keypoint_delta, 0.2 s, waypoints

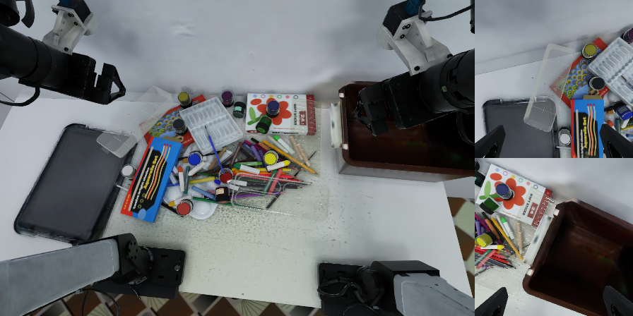R 226 321 216, -4 91 40, 95 -9 31, 95. L -287 342 293, 5 91 42, 96 7 -27, 95. Camera 557, -5 93 37, 100 5 0

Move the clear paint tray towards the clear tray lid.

R450546483511511476472483540 L483570520503501489521487531
